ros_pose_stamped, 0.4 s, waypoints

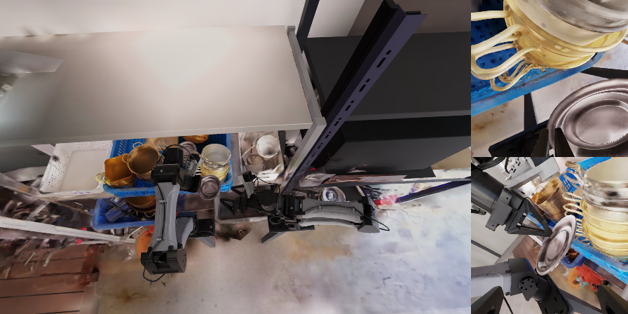R 90 51 222, 40 88 -26, 65 -47 -60, 92. L 143 179 195, 16 -31 -94, -31 -92 25, 7. Camera -148 40 1003, 46 -3 -89, -6 -100 0
right_pose: {position: {x: 0.0896, y: 0.0508, z: 0.2224}, orientation: {x: -0.772, y: -0.189, z: -0.373, w: 0.478}}
right_gripper: {position: 0.0916}
left_pose: {position: {x: 0.1435, y: 0.1790, z: 0.1953}, orientation: {x: 0.973, y: -0.143, z: 0.106, w: 0.144}}
left_gripper: {position: 0.0068}

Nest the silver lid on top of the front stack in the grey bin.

right_pose: {position: {x: 0.1050, y: 0.0600, z: 0.2172}, orientation: {x: -0.787, y: -0.025, z: -0.265, w: 0.557}}
left_pose: {position: {x: 0.1433, y: 0.1759, z: 0.1964}, orientation: {x: 0.972, y: -0.144, z: 0.107, w: 0.153}}
left_gripper: {position: 0.0000}
